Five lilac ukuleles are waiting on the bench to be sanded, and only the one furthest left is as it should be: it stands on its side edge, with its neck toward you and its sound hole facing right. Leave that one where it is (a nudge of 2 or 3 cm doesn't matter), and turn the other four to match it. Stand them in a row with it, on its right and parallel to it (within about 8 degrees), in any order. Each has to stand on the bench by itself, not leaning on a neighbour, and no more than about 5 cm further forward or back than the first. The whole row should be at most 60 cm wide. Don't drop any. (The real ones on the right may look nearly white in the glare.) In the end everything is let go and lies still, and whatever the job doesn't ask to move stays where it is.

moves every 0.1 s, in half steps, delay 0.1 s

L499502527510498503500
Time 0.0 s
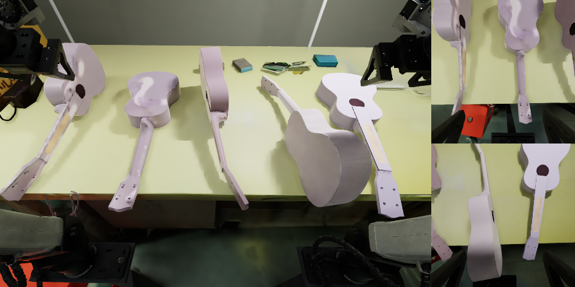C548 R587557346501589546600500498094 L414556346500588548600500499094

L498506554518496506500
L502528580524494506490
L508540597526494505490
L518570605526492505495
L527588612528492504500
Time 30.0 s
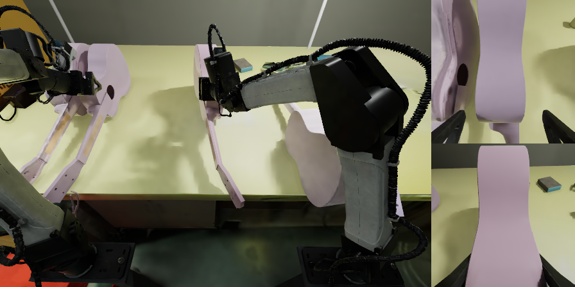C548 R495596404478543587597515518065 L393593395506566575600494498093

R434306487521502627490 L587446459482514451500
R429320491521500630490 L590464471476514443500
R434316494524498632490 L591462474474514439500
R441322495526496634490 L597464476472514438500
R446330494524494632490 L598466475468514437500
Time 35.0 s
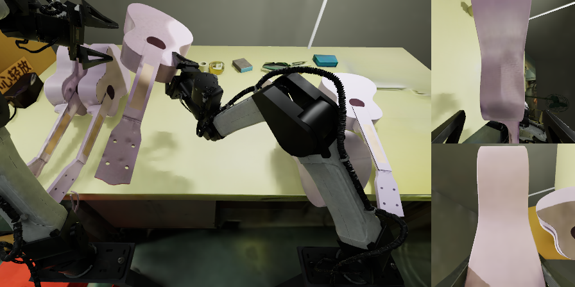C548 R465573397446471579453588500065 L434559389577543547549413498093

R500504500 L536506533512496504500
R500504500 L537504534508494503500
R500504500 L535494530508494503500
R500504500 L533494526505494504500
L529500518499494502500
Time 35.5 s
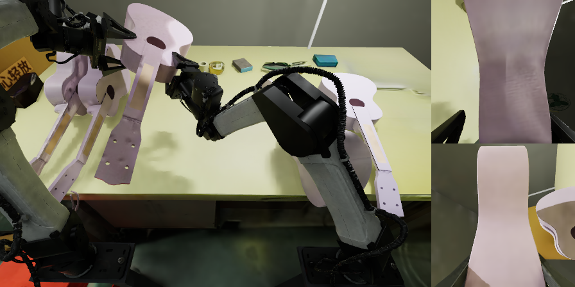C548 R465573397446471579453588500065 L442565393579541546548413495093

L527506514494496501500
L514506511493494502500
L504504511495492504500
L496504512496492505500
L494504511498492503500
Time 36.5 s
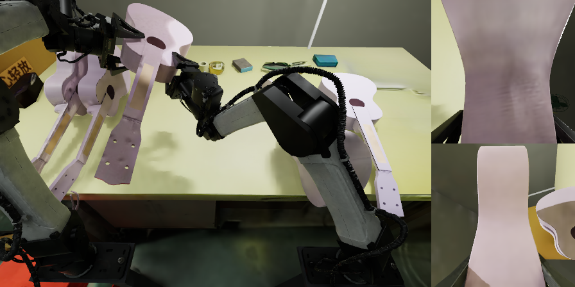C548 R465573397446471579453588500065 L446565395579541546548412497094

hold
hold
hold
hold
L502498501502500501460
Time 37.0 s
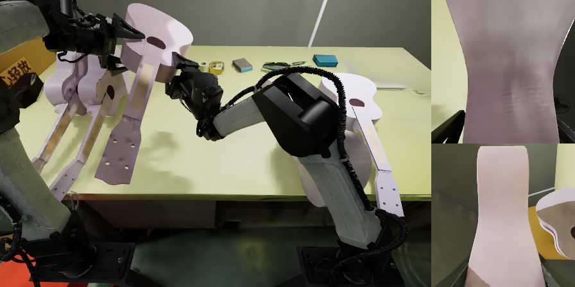C548 R465573397446471579453588500065 L446566395578542546548413498094

L502498501502500501460
L500498500502500501460
L499500502502500501460
L499500502502500501460
L499500502502500501460
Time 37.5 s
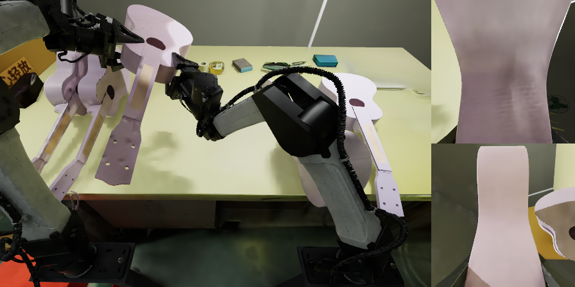C548 R465574397446472579454589500065 L446565395578542546548412498065

R501498498500500503530
R501500498500500503530
R503500500499500502526
R500516503494500498500 L502492497
R516526492492504494500 L502494497
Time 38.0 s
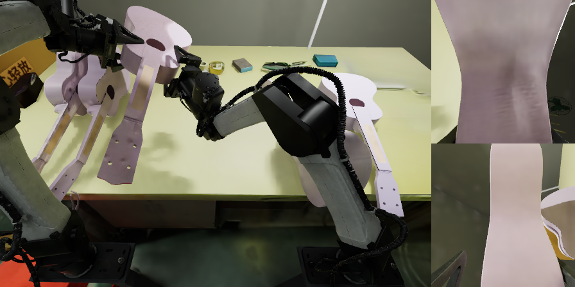C548 R465572397447469579451587502093 L446566395577543547549413499065

R532536482491508493500 L502494497
R549530457495508496500 L501492498
R555510439501508498500 L502492497
R566546440496510472500 L498472503507500501490
R572592447488512443500 L493452512511496506490
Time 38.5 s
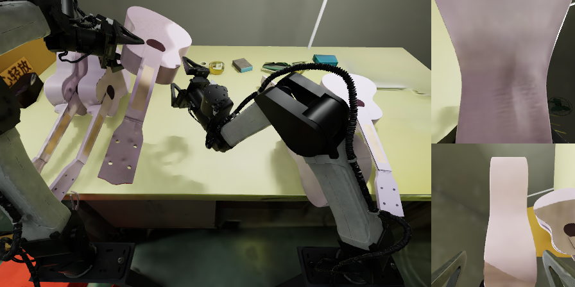C548 R472577390447470580453588501093 L446567395577544547550413499065

R593592481490520419490 L490460525512492514490
R612574516494524407490 L488470539514488521490
R631550546497528399495 L486490545513488525490
R640542555495526395500 L486506547511486529490
R633546550490520391500 L481510548511486531490
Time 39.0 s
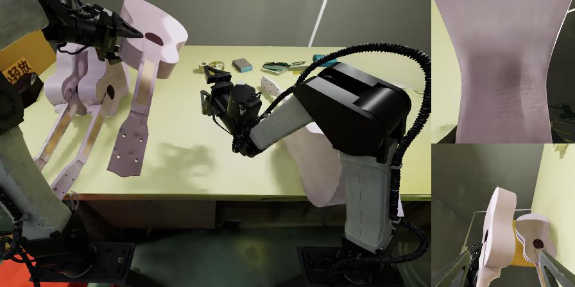C548 R493580389452487587488599508084 L444564400570548552557418499065

R627556542484516389500 L476506547514488534490
R632562536480512389500 L475500546517490536490
R638562531477510389500 L473500545521490539490
R650562522475508392500 L473504538518492542490
R656556514474504396500 L472510534517494543490
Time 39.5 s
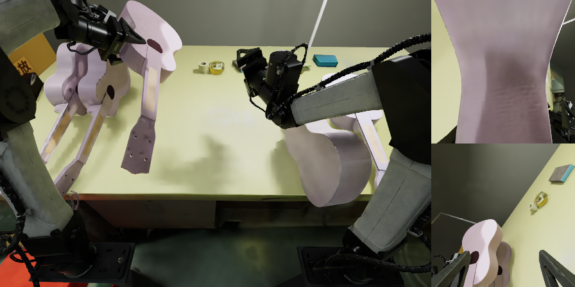C548 R523575401466506594542590510084 L441571407557559557571430501065

R660558499471502404500 L467512530514494544490
R661564488468498410500 L464516523514494544490
R659576471464496416500 L463516519511496544490
R657586460459494423500 L462516516513498545490
R653596446455492430500 L462520516510498546490
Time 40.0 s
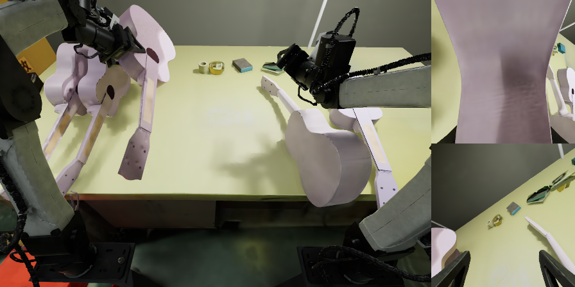C548 R558577404483525595580560498084 L436577409542569559586448500065

R647604437452490435500 L461524518510498546490
R641618425446488443500 L458528518509498547490
R636632413441486449500 L456532521509496547490
R626636403440486456500 L451528521509496547490
R617636398441484462500 L450522522512496547490
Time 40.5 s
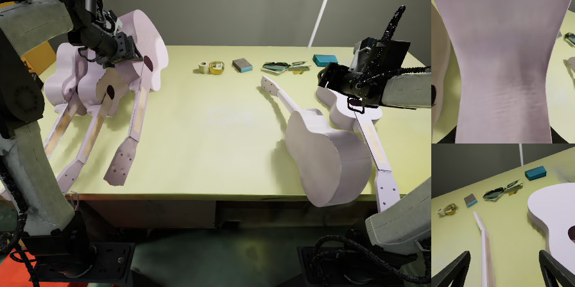C548 R593588397499545589596526487084 L431583410526576560595470497065

R604634391442484468500 L449514524514496544490
R598636386441484475500 L448508525515494542490
R582636391444486484500 L453506525515494537490
R568636396446490494500 L459504524516494532490
R537628410452492503500 L468532506502494524490
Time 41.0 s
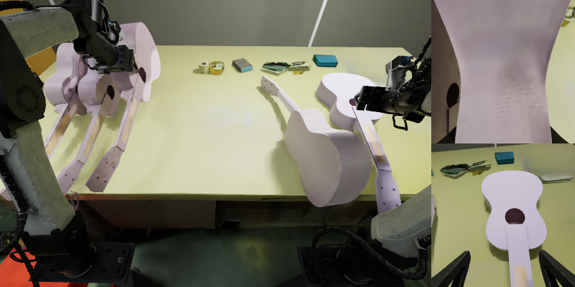C548 R621598383513559580599500484084 L425590409510581558599490496065

R515618418456494511500 L474560488488494519490
R489602436462494516500 L481546493492494514490
R473592446465494519500 L483528499496494512490
R465584453470494520500 L485506506501494511490
R467580454470494520500 L485492509505494509490
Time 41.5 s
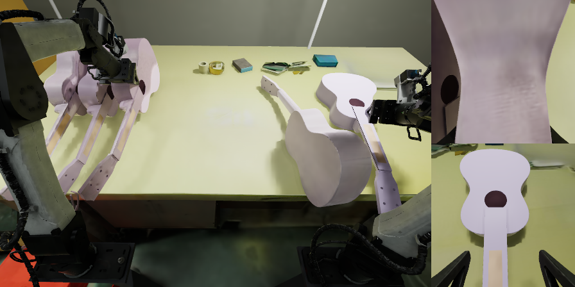C548 R629604377516564575598495483084 L423599406507585552600495495065

R467580454471494521500 L485490509505494509490
R467578454471494521500 L485490509505494509490
R470572457474496518500 L488490509507494508490
R476552466479498514500 L491490508506496505490
R483530477484498511500 L495490509506496502490
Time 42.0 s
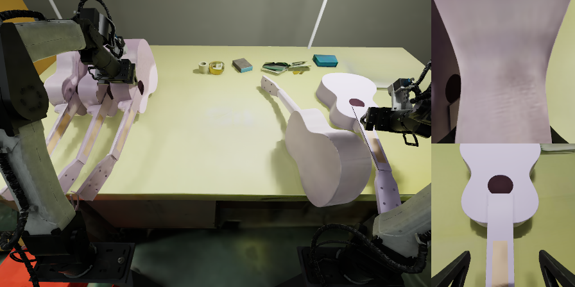C548 R627611374511570570599498486084 L422599406503585552600498496065

R489516484490500507500 L498490509506498502490
R495510491494500505500 L499492507
R498502496 L502492504
L502494501
R503496502 L500496500
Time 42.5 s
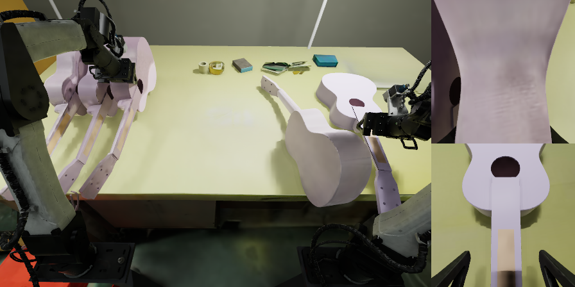C548 R625615371508575566599502486084 L421599408501584554600500497065

R504494505 L498494499
R504494505 L500494500
R504494505 L500494500
R504494505 L500494500
R504494505 L500494500
R504494505 L500494500
R504494505 L500494500
R502494504 L500494500
R502494504 L500494500
R502496501 L500496500
R502496501 L500496500
L500494500
L500496500
R512476540512502491500 L503492512510500500490
R523456578523502483500 L505488526520500500490
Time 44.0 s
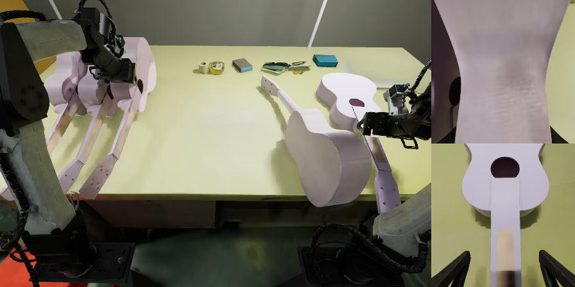C548 R625614371508575566599501486084 L422599408501584554600500497065

R522472590522502484500 L507506523518500499490
R516498583517502488500 L511520516513500500490
R510528556506504495500 L508518509510500500490
R510544536501506498500 L502512507507500501490
R507536520500506497500 L498498509507500501490
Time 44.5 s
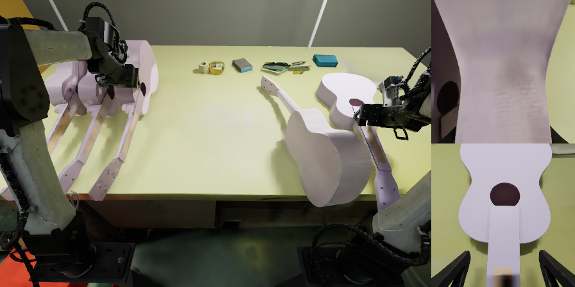C548 R627615383509570571599499489084 L423604409502582557600500497065

R506526515500506497500 L497488510507500501490
R504526505496506499500 L499502502502500501490
R501536496493506502500 L498520493496500502490
R501530496494506501500 L498520493
R501518498496506499500 L498518493
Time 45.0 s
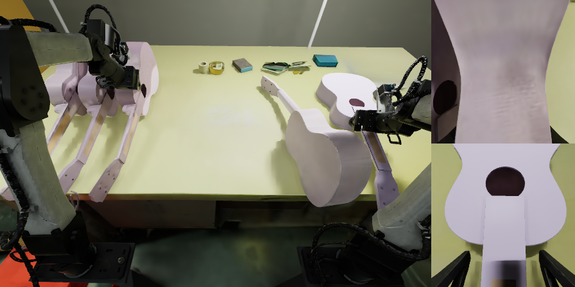C548 R627622384507572569599502488084 L423605409502582557600500497065

R503510500497506498500 L497514498
R503508500497506498500 L497512498
R503508500497506498500 L497512498
R503508500497506498500 L497510498
R500508500 L496510499
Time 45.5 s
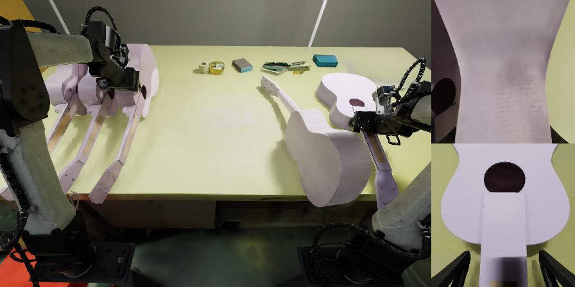C548 R627623383508573568599502487084 L423606408502583556600500497065

R500506500 L498510499
R500504500 L497508500
L497508498
L497508498
L497508498
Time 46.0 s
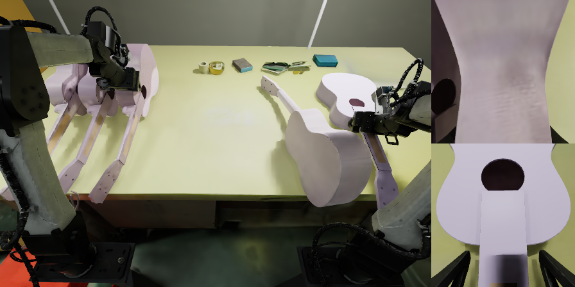C548 R627624383509574567599501486084 L423606408502582557600500497065

L497508498
L498508496
L498508496
L498508496
R498502499 L498508496
R498504499 L498508496
R498504499500498500460 L500508497497500500530
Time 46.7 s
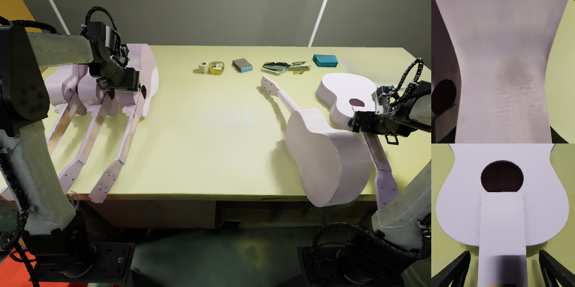C548 R628624384509573567599501486084 L423606409502582557600500497065

R498502499500498500460 L500508497497500500530
R498502499500500500460 L501508496497500500526
R500502497500500500460 L503510490493500499500
R500502497500500500460 L504512488491500498500
R500502497500500500460 L503510490491502498500
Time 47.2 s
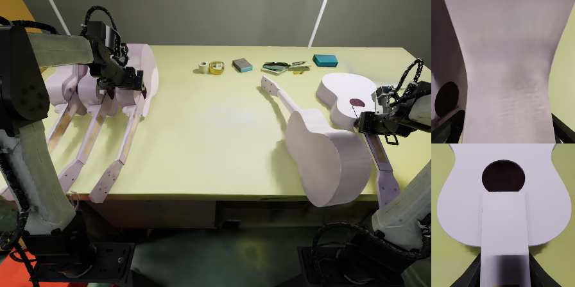C548 R627624384509573567599501486045 L422605410500581559600502497093

R505452509511498496490 L503498467488502499500
R510402520523494493490 L502484446484500498500
R506382525525494491490 L503460431485500496500
R501362531526492490490 L503434424490500497500
R495324546535490484490 L509396433500500497500
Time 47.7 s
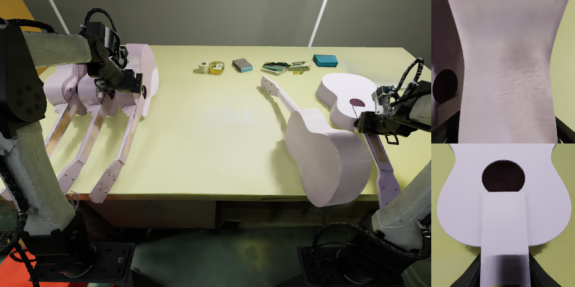C548 R627623383509574567599501486045 L422605404500585553600501497093

R497288563546490477490 L514378440506502495500
R484228589566486467490 L524394450506502495500
R475180604580484458490 L534410463506502492500
R463160603587484459490 L544434476502502491500
R456154593591486461490 L549446482501502488500
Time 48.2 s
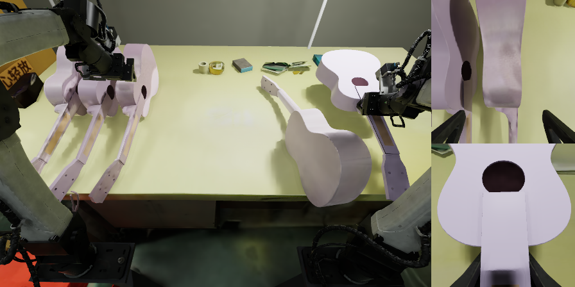C548 R622603391510564576600495492045 L424587396501582557600501496093

R452170585591490467490 L548452484501500488500
R453184577592492472490 L546454483501500488500
R451194573594494479490 L548448484503500487500
R452194569598494485490 L550444488505500486500
R446180560607496489490 L551440486505498486500
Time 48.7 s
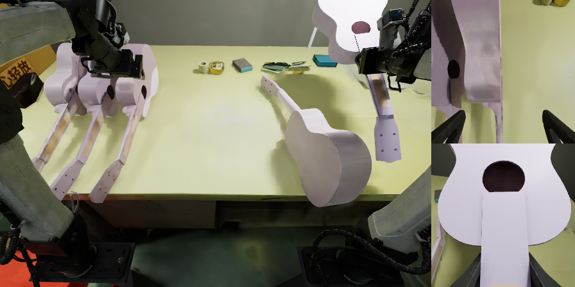C548 R611571407508538592599486497045 L432585394505584555600498494093

R442174552612494493490 L554440486505498486500
R430182535613492504490 L555442484504498485500
R423192519615490515490 L556442483502498484500
R406220501610482532490 L557442481503498482500
R394242487605476543490 L563444480503500482500
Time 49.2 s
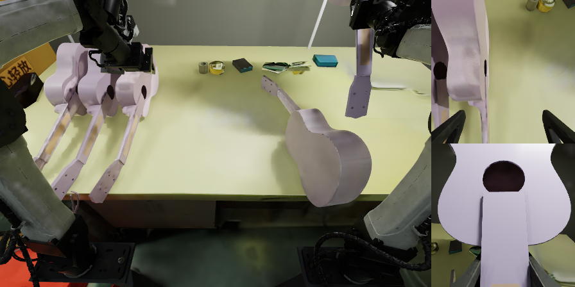C548 R597538422501497600600491499045 L442580393509583555600494492093

R375282456588466556490 L569446480502500481500
R361314431573460566490 L574440479502502481500
R355354413553454569490 L575438482505502481500
R358392406539452571490 L573446483502502481500
R369426401521452567490 L569456483502500481500
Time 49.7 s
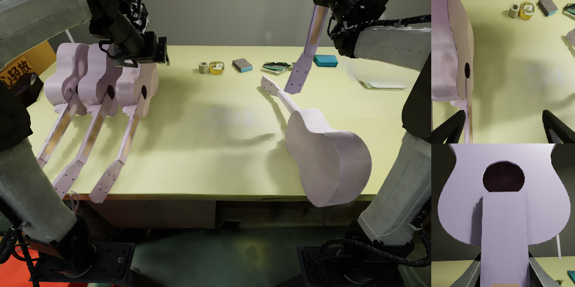C548 R566527424485471595594525522045 L455573391516581557599488489093

R383432397517454566490 L565458485501500483500
R396432392515460562490 L561464486499500482500
R403430390518462559490 L557464488501500483500
R407446398516466555490 L557470491499500484500
R410462408512466553490 L557478491497500485500
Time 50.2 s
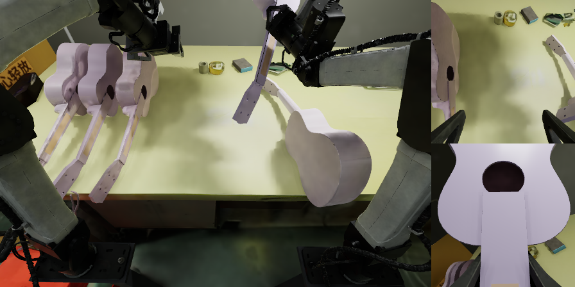C548 R537549414467486594571562534045 L466566389523577559597481487093

R413474413511470549490 L559478495498500486500
R417478418509470547490 L558486500498500486500
R421472419510472546490 L554494502497498488500
R424468421511474544490 L552496505497498488500
R424470421511474541490 L551496506497498488500
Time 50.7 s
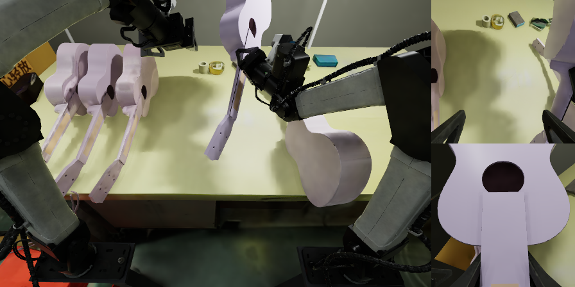C548 R516572399451500587549583527045 L476562388529575560596476484093

R423476423509474540490 L549496508499496489500
R428472429509478535490 L547500508497498490500
R433462436511480531490 L543504510498498493500
R449492451501486518490 L533514510495498496500
R465528463491490508490 L527524508494496498500
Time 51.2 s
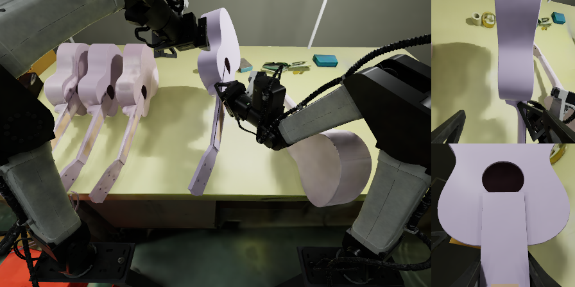C548 R500590383438511578537592516045 L484563388532575558595472483093

R482504484499496507490 L518518506494496498500
R493474499508498509490 L514512505
R495440509519500512490 L509506507
R493416512527500514490 L508504506
R492410514529500515490 L508504506
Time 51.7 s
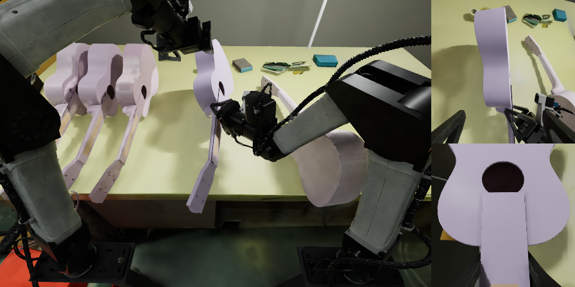C548 R498603378437524574539592504045 L486565388532576557595472484093

R492410514529500515490 L508504506
R492412514527500514490 L508504506
R492414514527500514490 L506502502
R493416512526500512490
R494424511524500511490
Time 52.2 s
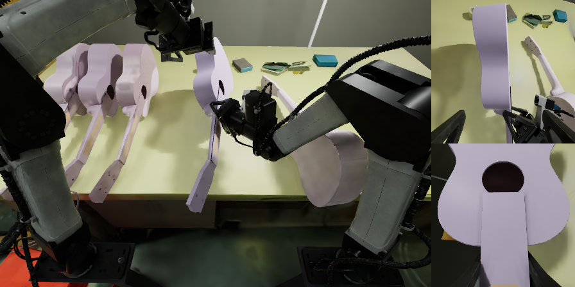C548 R497601379437521574538592505045 L487565389532576557595471486093

R497436508520500510490
R499452504515500507490
R500474503508500503490
R502494501
R502508501
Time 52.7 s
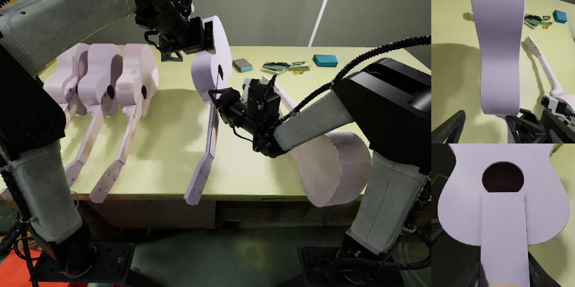C548 R496591380435509576533593516045 L487565389532576557595471486093

R501514498
R501514498
R501514498
R501514498
R501514498
R501512498
R501512498
R501512498
R500510497
R500508500
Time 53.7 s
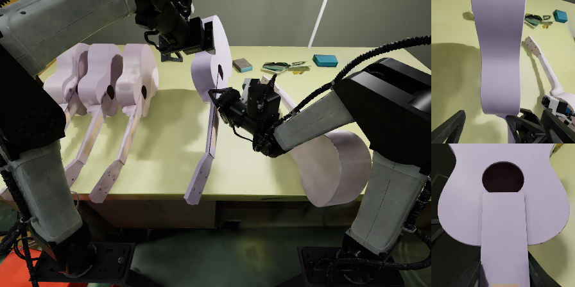C548 R496591380435510576533593516045 L487565388532576557595471486094

R500506500
hold
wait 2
L497510510502500497500
L497520520505500491500
L501548528502500491500
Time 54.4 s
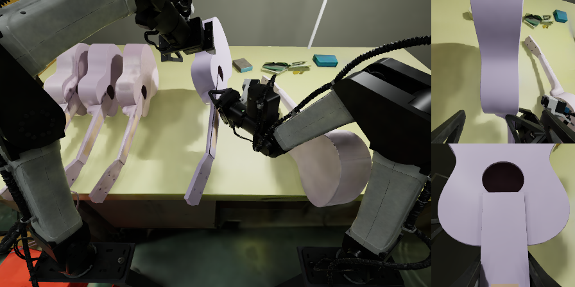C548 R496592380436511576534593515045 L487566389532576556595471486094

L509566535499500492500
L514546544505500491500
L524536551509500489500
L526538548506500489500
L523540543503500492500
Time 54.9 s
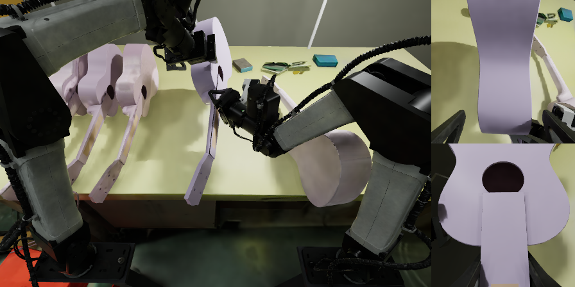C548 R496592380436511576534593515045 L488574393532576557595471487094

L522544534499500494500
L521544529498500496500
L518526522499500494500
L514508518503500492500
L512494517505500491500
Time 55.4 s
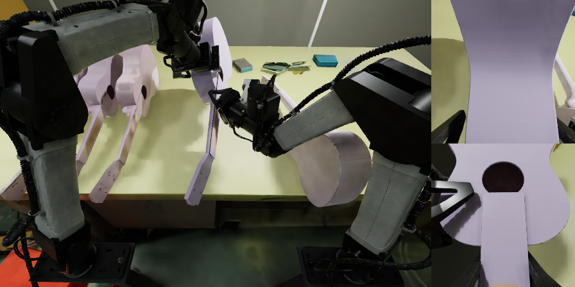C548 R496592380436511576534593515045 L490583397530578554595472488094

L511490516506500489500
L511490516505500491500
L511490516505500491500
L509494512503500492500
L508498509502502494500
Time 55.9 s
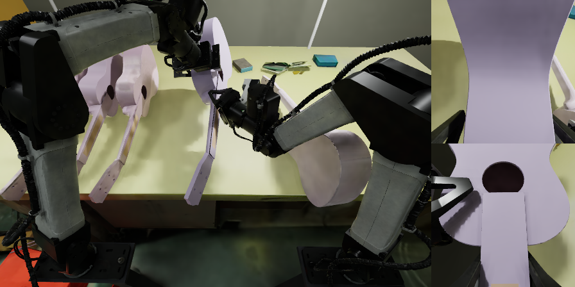C548 R496592380436511576533593515045 L491582398531577556595470487094

L508502503
L504504501
L500504500
hold
hold
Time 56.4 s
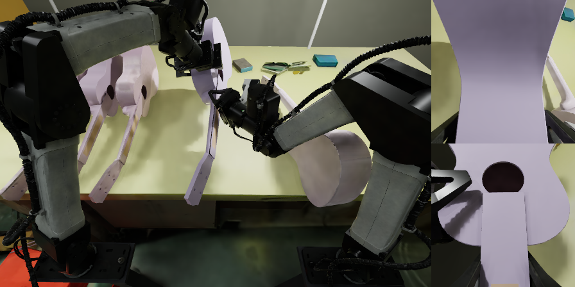C548 R496592380436511576533593515045 L492582398534576556594468486094

hold
L497500500500500500460
L497500500500500500460
L497500500500500500460
L500500497500500500460
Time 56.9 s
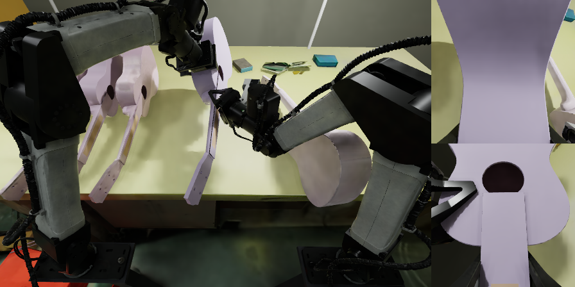C548 R497592380436511576533593515045 L492582399533576556594468487065

L500500497500500500460
L500500497500500500460
R501502498500500500540
R501502498500500500540
R501504498500500500533
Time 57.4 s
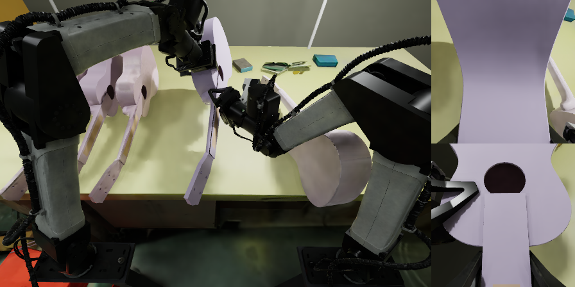C548 R496590380435508576532593517067 L492582398533576556594468487065

R502524497492500494500
R520528487488502493500
R537528478485504491500
R555542454481504485500 L499466504511500499490
R568560439476506482500 L497428510520498497490
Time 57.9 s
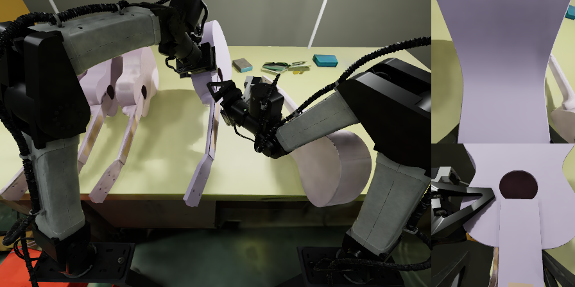C548 R498588378435506576531593519084 L492584398533577555594468487065

R570580438472512458500 L491434515519498502490
R567596446466518436500 L485442519518496506490
R558584471467520419510 L483446522517494508490
R551578486467518409510 L479450527517494511490
R554576496465508405505 L478460528515492514490
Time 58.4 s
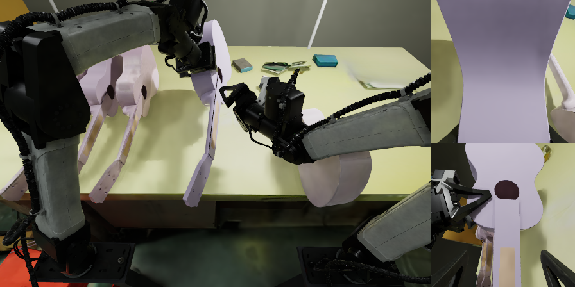C548 R508587371444521580550586513091 L491583398532577555594469488065

R565568497462502402500 L477470530513492515490
R591572484455494402500 L474482528509492517490
R610576476448490404500 L472488526508492519490
R635590465438488404500 L470488525507492520490
R646598451428484404500 L469484527510492520490
